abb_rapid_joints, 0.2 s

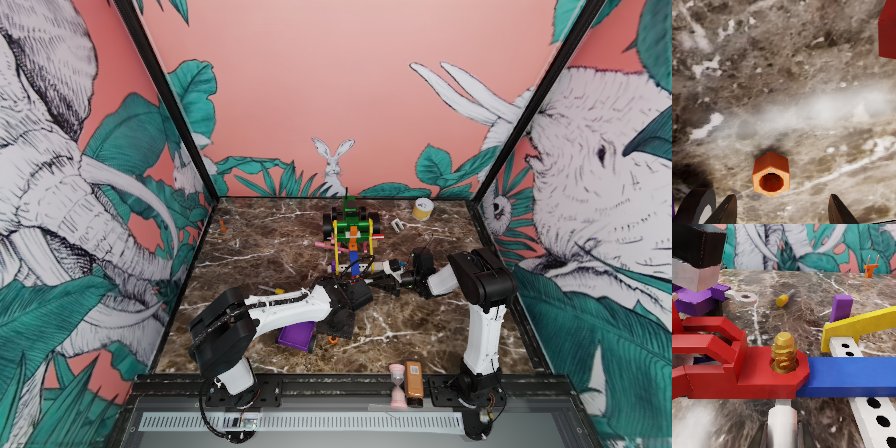R joints 14 120 43 44 -76 -35, 312 -61 53, -3 99 -13, 100 3 1, 16. L joints -59 94 61 -54 -1 -49, 149 55 55, 3 -5 -100, -19 -98 4, 51. Camera -118 71 880, 63 -2 -77, 0 -100 2
T_ROB_R: MoveAbsJ [13.7,120.2,42.6,43.6,-75.9,-34.5], vmax, fine, tool0;
T_ROB_R: g_MoveTo 16.0;
T_ROB_L: MoveAbsJ [-59.3,94.0,61.2,-53.7,-0.9,-48.7], vmax, fine, tool0;
T_ROB_L: g_MoveTo 50.7;

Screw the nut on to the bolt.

T_ROB_R: g_MoveTo 2.4;
T_ROB_L: MoveAbsJ [-59.7,94.5,62.4,-57.7,-0.4,-50.3], vmax, fine, tool0;
T_ROB_L: g_MoveTo 51.1;
